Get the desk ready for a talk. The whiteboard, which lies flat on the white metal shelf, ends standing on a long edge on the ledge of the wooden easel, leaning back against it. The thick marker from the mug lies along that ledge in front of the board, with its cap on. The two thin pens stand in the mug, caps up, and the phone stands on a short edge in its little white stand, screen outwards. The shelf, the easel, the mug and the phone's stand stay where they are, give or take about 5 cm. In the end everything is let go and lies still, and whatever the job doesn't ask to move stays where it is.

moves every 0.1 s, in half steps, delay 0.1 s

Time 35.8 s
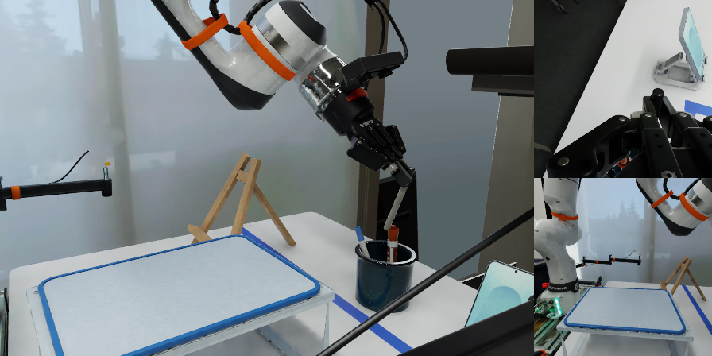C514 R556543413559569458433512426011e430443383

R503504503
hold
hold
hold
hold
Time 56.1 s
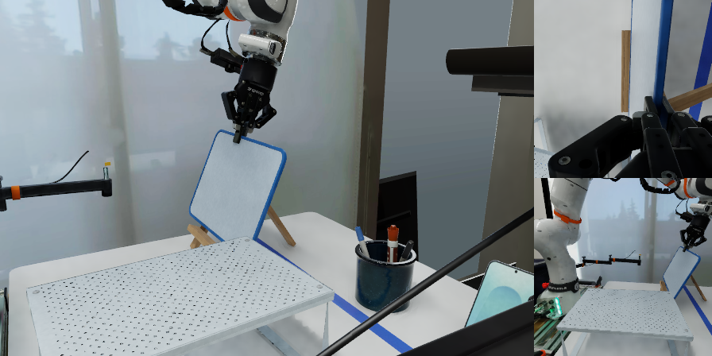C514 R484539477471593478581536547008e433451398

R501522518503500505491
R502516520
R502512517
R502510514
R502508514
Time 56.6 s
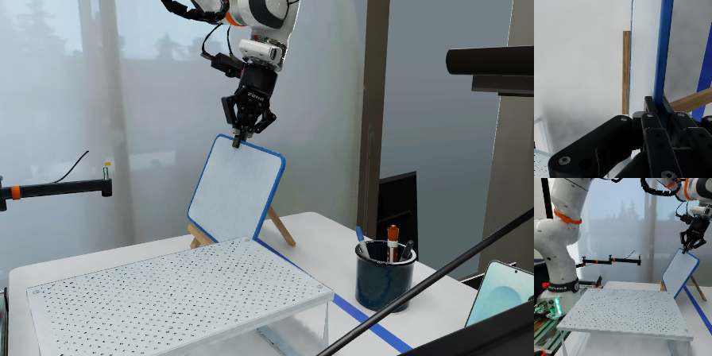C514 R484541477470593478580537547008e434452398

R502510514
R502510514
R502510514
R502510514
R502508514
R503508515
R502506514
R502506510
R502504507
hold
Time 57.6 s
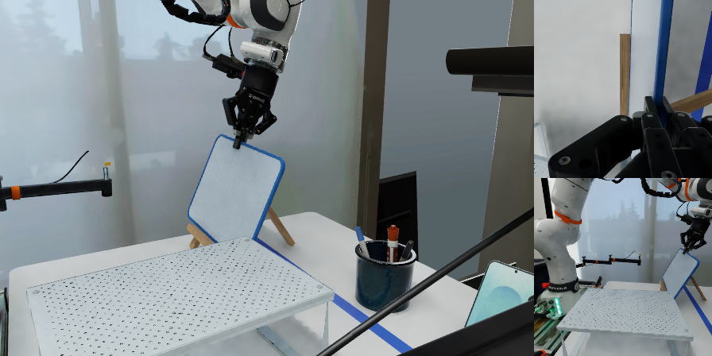C514 R484542479469593480580537547008e435453399

hold
hold
hold
R499500502501500498523
R500500500501500498523
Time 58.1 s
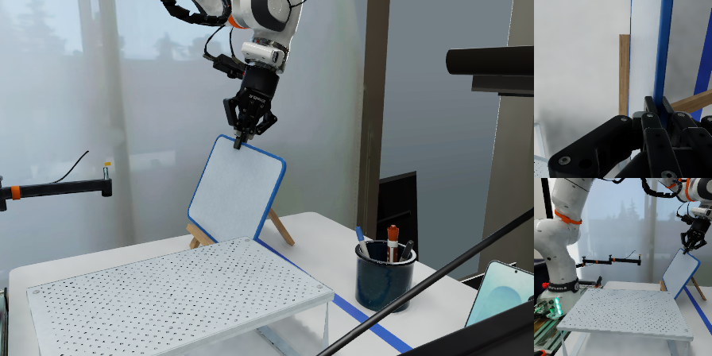C514 R484542479469593480580537548008e435453399

R500498500501500498522
R497498497498500499513
R504484501
R509472505497500500500
R521450509498494496500
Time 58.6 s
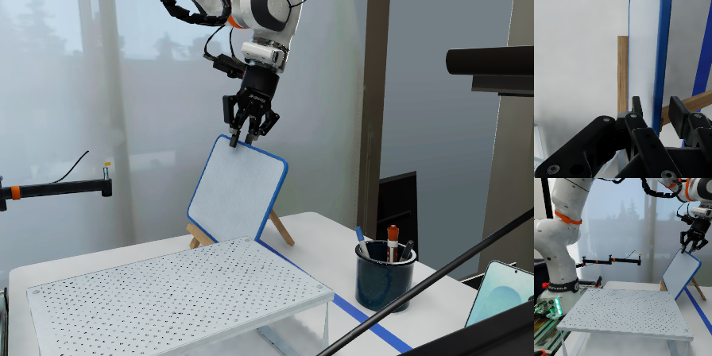C514 R484541480469593481580536548031e435453399

R532434511499490494500
R548428498508474481500
R559426484516462467500
R565434457520446452500
R565438432522434441500
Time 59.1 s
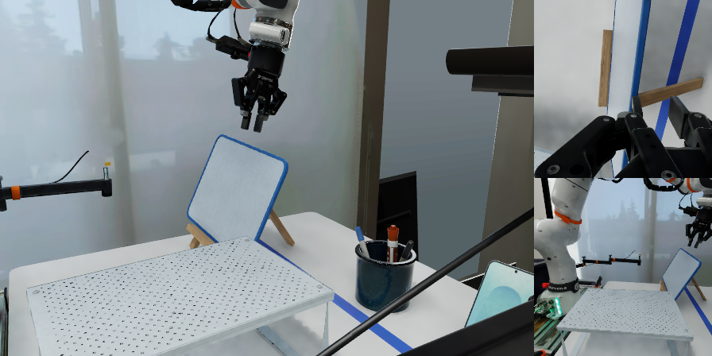C514 R492531483480597486576524560031e433451398

R554452405517424434500
R542468385510420431500
R530484373501418429500
R525496371495418427500
R520504370486420425500
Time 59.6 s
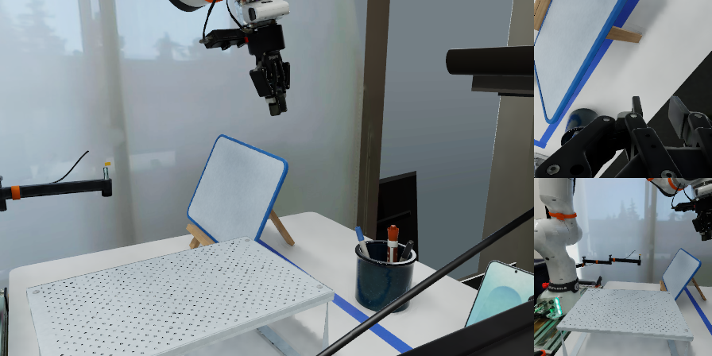C514 R508523475528596504536486592031e414437383

R519506371482422424500
R520512373478428426500
R521516381476436432500
R508516404481454451500
R516524410483464463500
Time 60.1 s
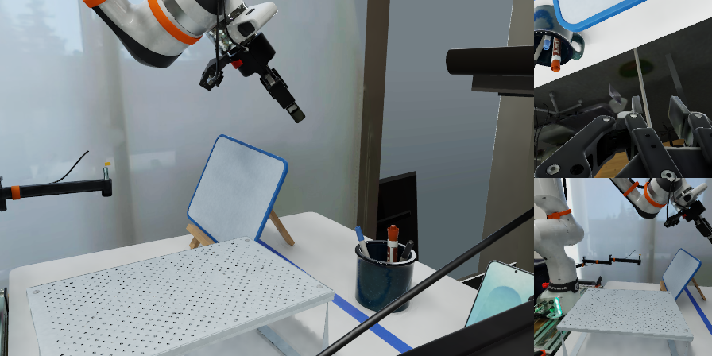C514 R517524457564575516486491599031e400432375

R509518435489478476500
R520518437490480477500
R518518445491484482500
R543536427494488488500
R569552412498492493500
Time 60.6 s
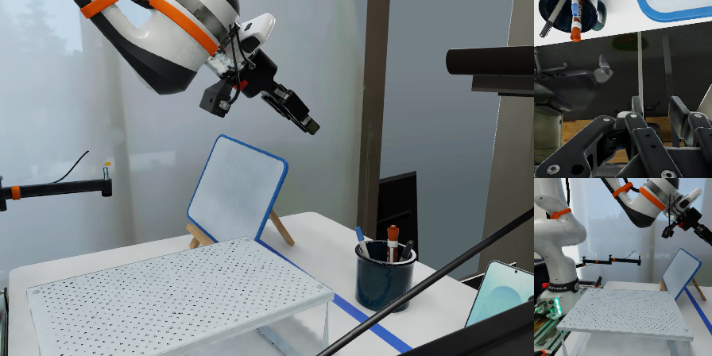C514 R521527446572567519473501596031e401432373

R589574402501494498500
R600592398
R603612416
R604624435505498504500
R597626473505498504500
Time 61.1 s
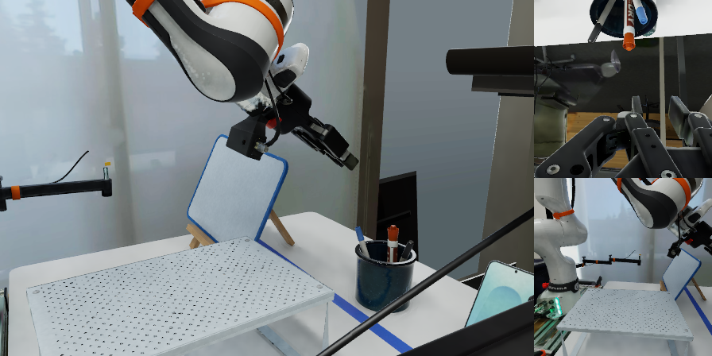C514 R536541426574565519471505596031e416436371

R591624499
R566600520
R544580528504498501500
R526544521
R516516513
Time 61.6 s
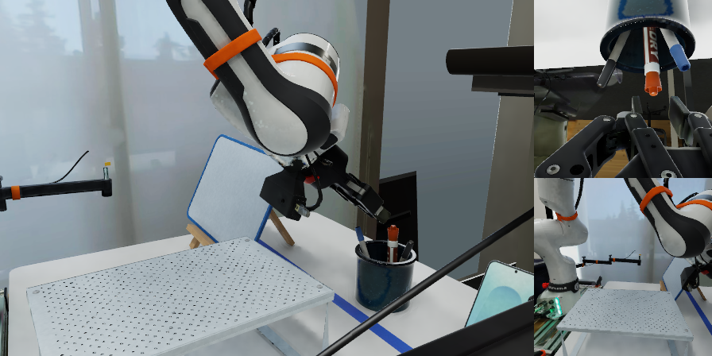C514 R549563424572567519472503596031e437445369

R508498506e502502507
R504490501e497498507
R502492501
R500494500
R497496497
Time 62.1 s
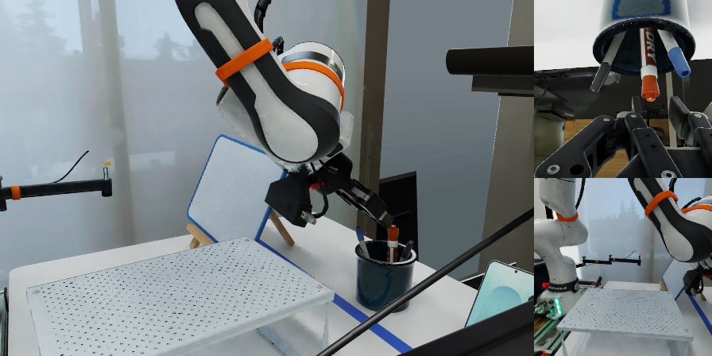C514 R550563425573566520471503596031e440447369

R497496497
R495496496
R496496499
R496496499
R496496499
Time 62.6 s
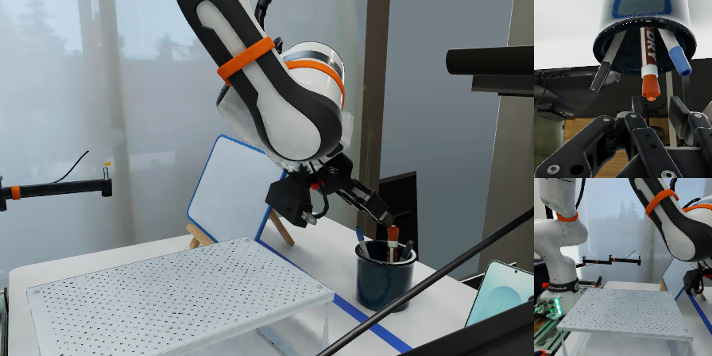C514 R551563425573565520471503596031e440447370

R494498498
R494500498
R494502498
R494502498
R494502498
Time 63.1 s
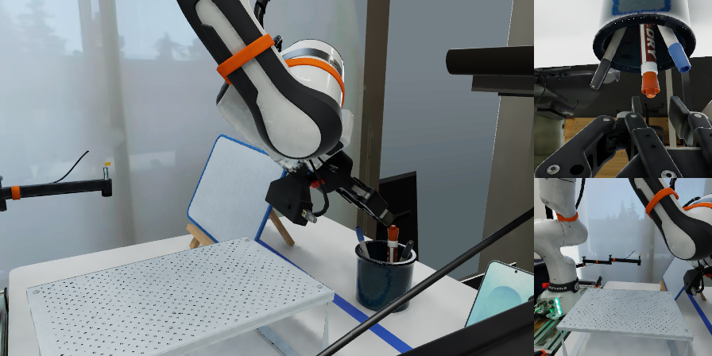C514 R551562425573565520471503596031e439447370

R497502497
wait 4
R509510505
R519520508503500500500
R525530510
R531540512
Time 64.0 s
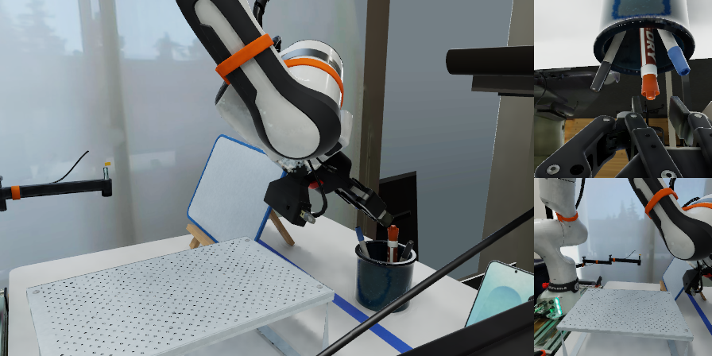C514 R550563425573566520471503596031e440447370

R537548515
R543552517
R543552517
R543548520e556548481
R537536517e547540484
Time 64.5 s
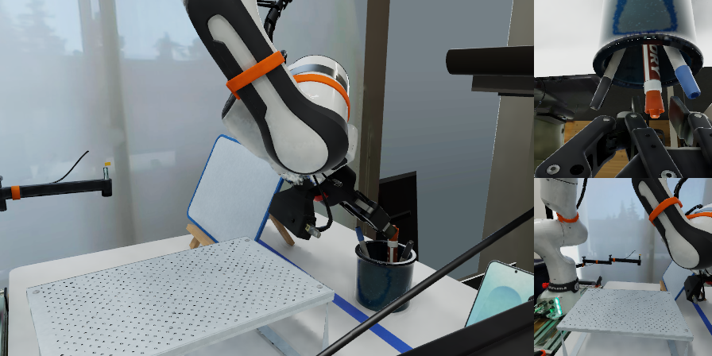C514 R552569425572566520471502596031e443450369

R531526515
R523516506500498497468
R517510501497498497468
R516508503497498497471
R515508504497498497482
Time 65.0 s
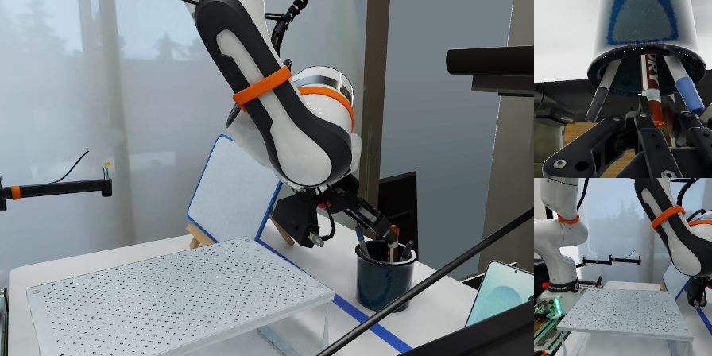C514 R553571426572566521472501596016e446452368

R515508504497500497484
R515508504497500497484
R512484502496500499484
R506458499
R503422500
R500392500
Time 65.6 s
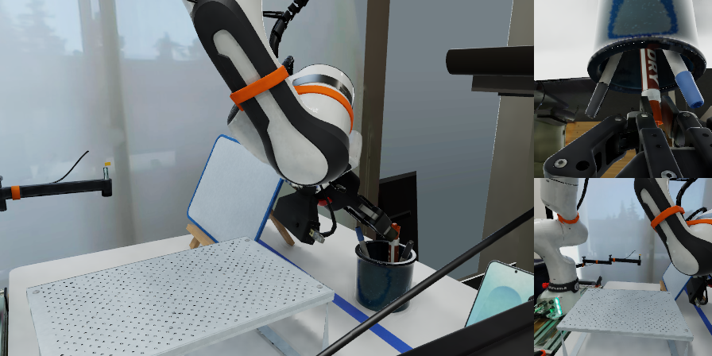C514 R554568426572566520472502596016e444450369

R493372499
R484364500
R461366497488492496490
R440372495478490495490
R414388492468484495490
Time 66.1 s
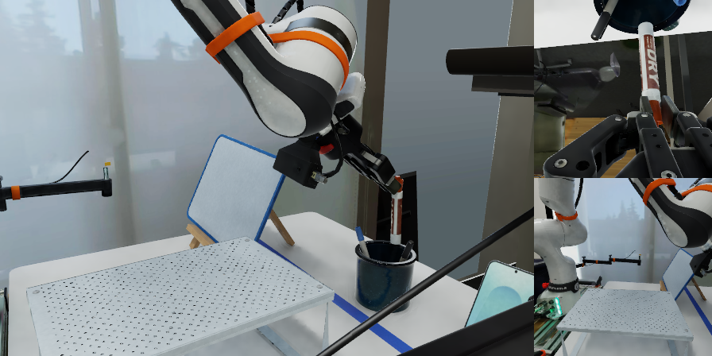C514 R553547427572566520470503595016e433443370

R416420489470486496490
R400426487463482495490
R415450481467486496490
R400450481457482496490
R415466481463486495490
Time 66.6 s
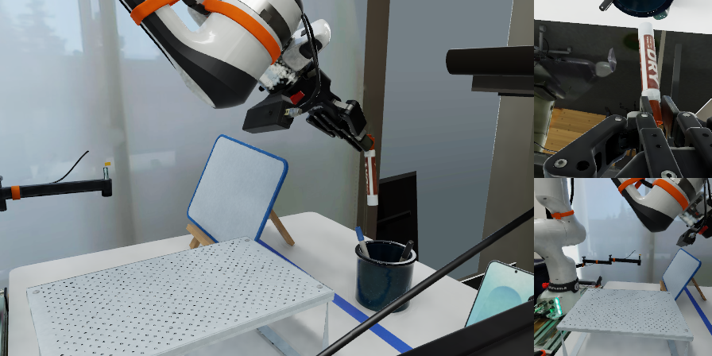C514 R539530429572567517460522589016e411434370

R389458485451480497490
R360464495437472495490
R333466504424464495490
R313486516417458497490
R308502518416456499490
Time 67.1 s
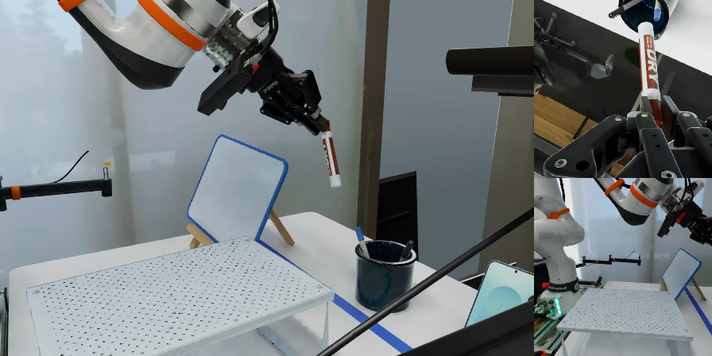C514 R520524432572569508447547570016e392431368

R323532522415454501490
R338556529414454505490
R361580542416454509490
R378596556416454512490
R398610566420456513490
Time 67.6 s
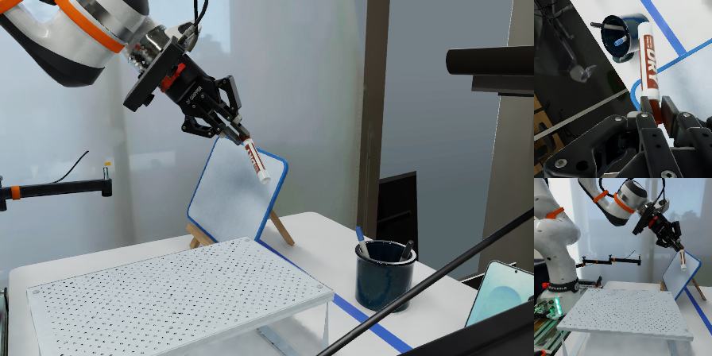C514 R487531440572569494433571520015e377433363

R409624575422458514490
R425638583429462515490
R439646592436464515490
R456650590449472515490
R468652587460480514490
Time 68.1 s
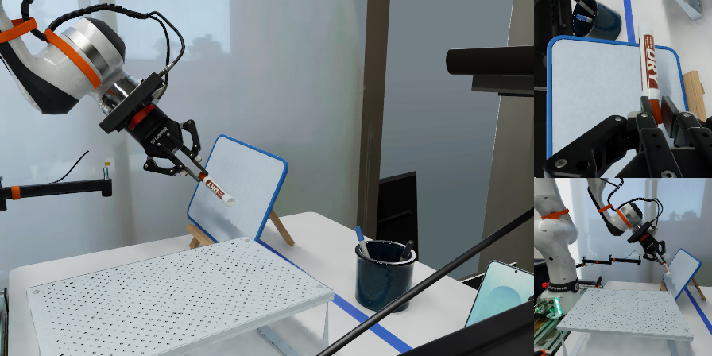C514 R467555452572567482431565468015e392433377

R480632569474488513490
R487614554486496512490
R495574537494500508490
R499540527
R502516520
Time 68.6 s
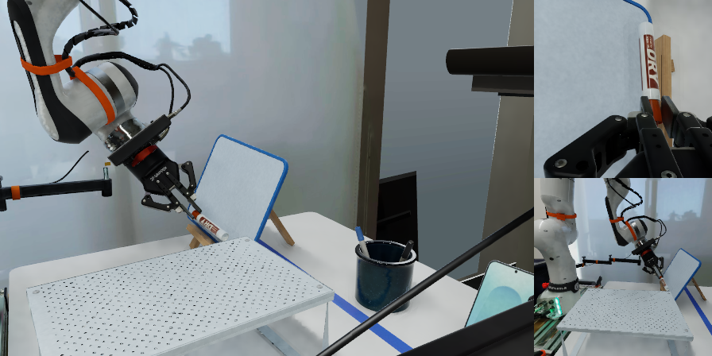C514 R464574459568570479429556457015e410438392

R505504517
R506502512
R504502511
R501504508
R498506509
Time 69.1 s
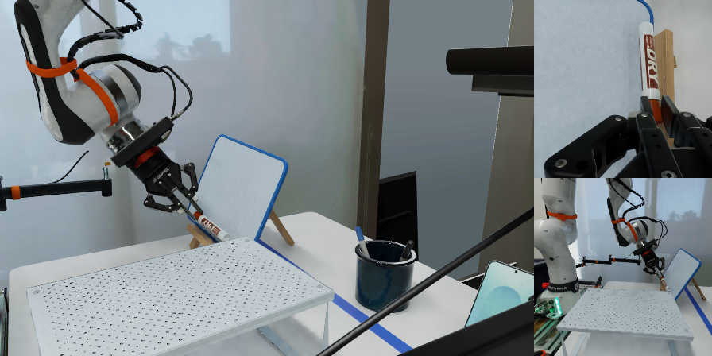C514 R465573460568570478429556457015e412439394

R498506506
R497502503
hold
hold
hold
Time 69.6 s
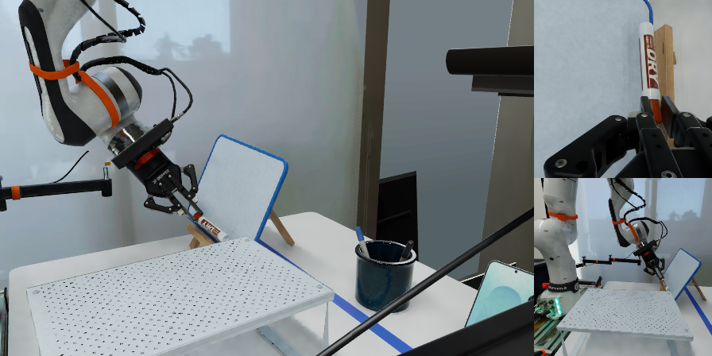C514 R464574461568570478429556458015e413440395

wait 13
R498502496
R498502496
R498502496
hold
hold
hold
hold
R506510505498504499490
R512520510495508496490
R516528513495508496490
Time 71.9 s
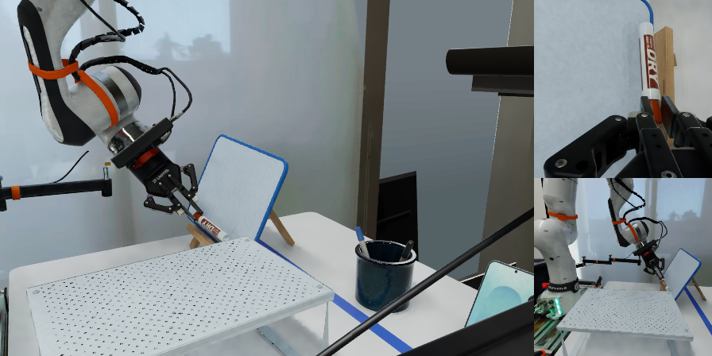C514 R465574461569569477429557457015e413440395

R513538518497508497490
R508544519
R505544517
R503534515
R506526515
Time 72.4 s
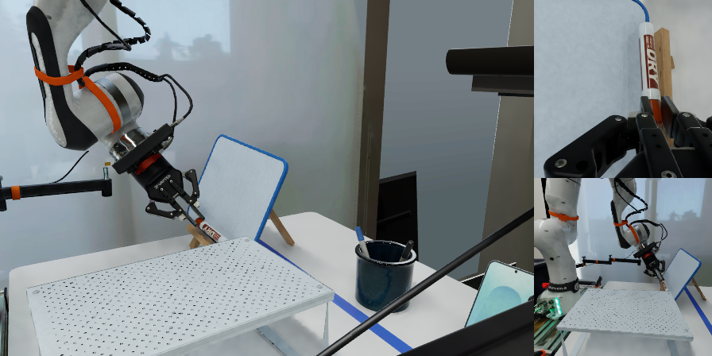C514 R465578460569568474429557459015e416442398

R504516514
R504512511500500503490
R504512511
R504512511
R504512511
R504512511
R504512511
R504512511
R502510510
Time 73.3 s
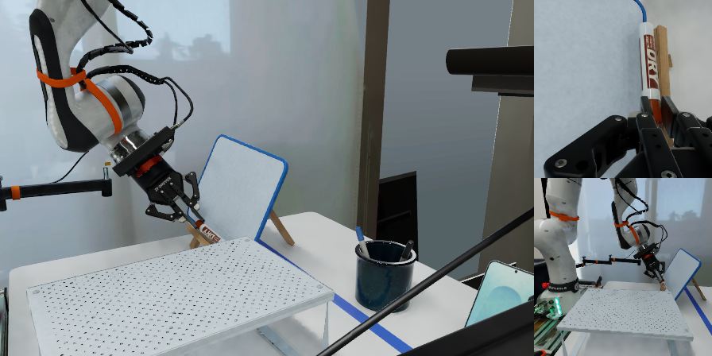C514 R465578460568568473428557460015e417443399

R499508507
R499504504
hold
hold
hold
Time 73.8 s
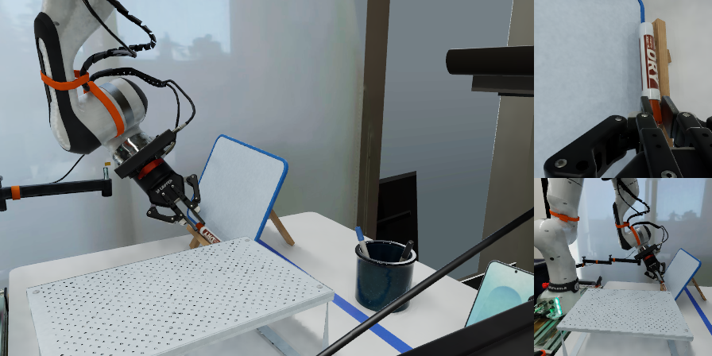C514 R465580461567569473427556460015e418444400

hold
hold
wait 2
R500496500500500500514
R500496500500500500511
R500496500500500500511
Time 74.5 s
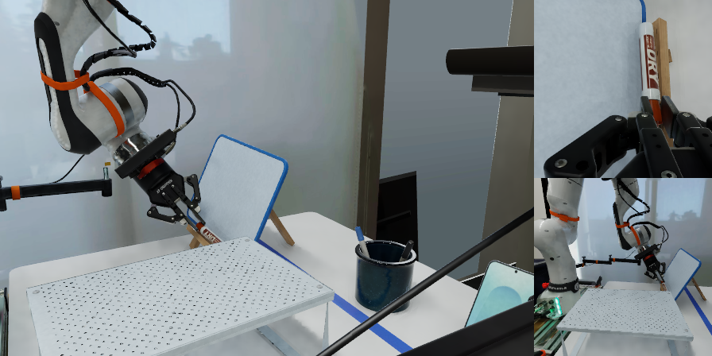C514 R465580462568569473428555459019e418444400

R498496499
R493488492
R486482486499500502500
R481474482
R476468476
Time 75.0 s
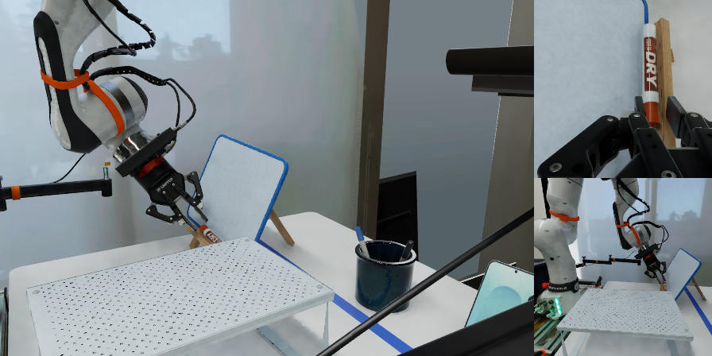C514 R465578462568569474428555458026e416443399

R470456471
R468446464
R463428457
R462416451
R469418452
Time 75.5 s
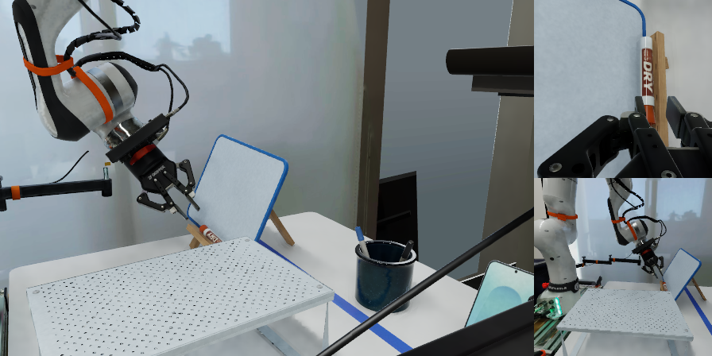C514 R460569460567569474427554458026e409438393

R477424456501502496500
R486450463
R492476468
R493496474
R495506478
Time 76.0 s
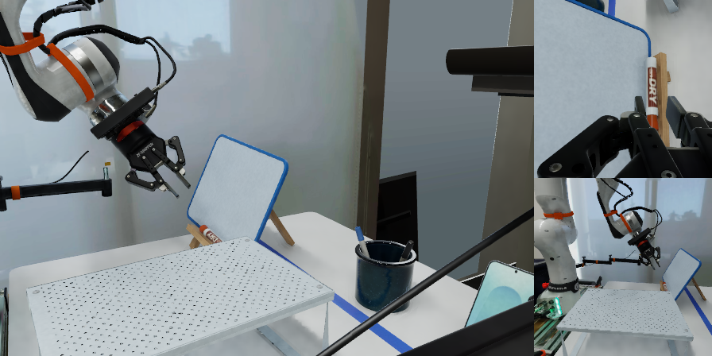C514 R458559457569568475429557458026e398434385

R495506481
R495506483
R496502486
R496500492
R497498495
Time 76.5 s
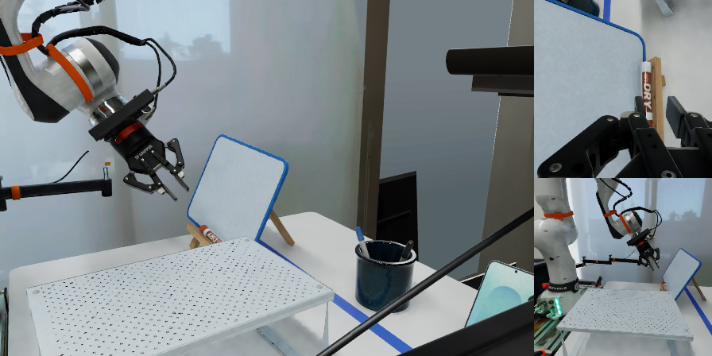C514 R458560454568568473428556459026e398434385

hold
hold
hold
hold
hold
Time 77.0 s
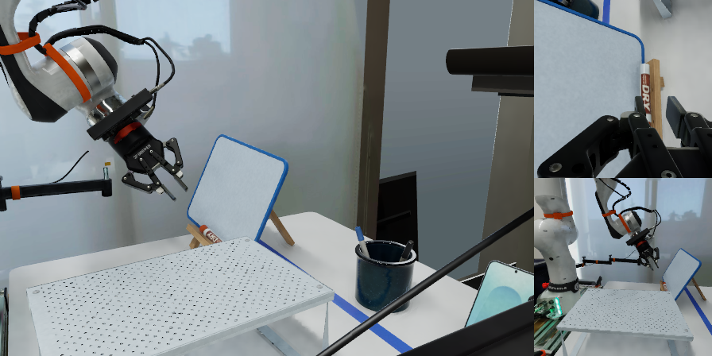C514 R458560454568568473428556459026e397434384

hold
hold
hold
hold
hold
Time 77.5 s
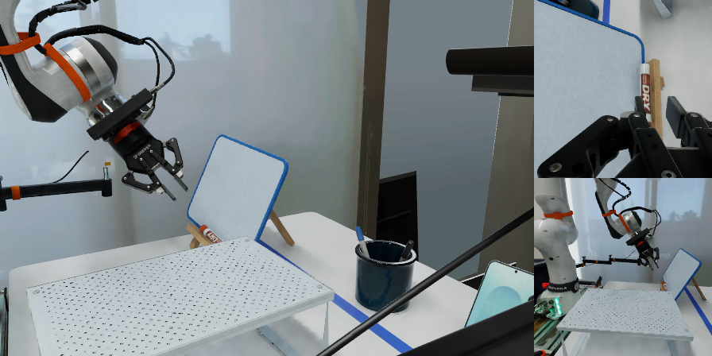C514 R458560454568568473428556459026e397434384

hold
hold
hold
hold
hold
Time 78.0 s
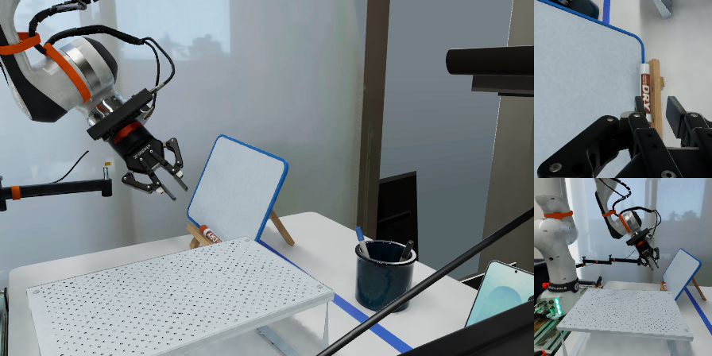C514 R458560454568568473428556459026e397434384

done
